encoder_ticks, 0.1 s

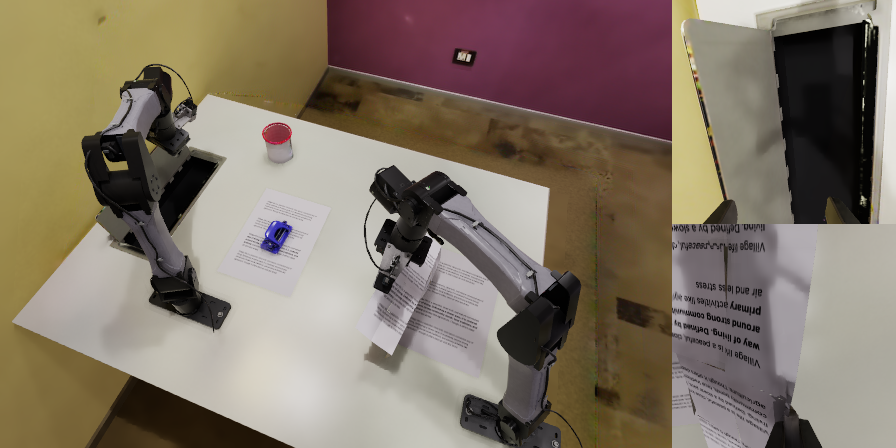R joints 58 112 115 -86 -2 -117, 201 -56 181, 1 10 -99, 9 99 10, 9. L joints 29 102 91 -60 -11 37, 335 615 148, 16 32 -93, -10 -94 -34, 52. Camera -208 -71 916, 51 19 -84, 35 -94 1
2704,3327,3354,1066,2026,718,9,2376,3210,3078,1362,1923,2473,52

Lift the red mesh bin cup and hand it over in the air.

2736,3416,3413,1090,2027,711,0,2324,3172,3047,1390,1984,2426,51
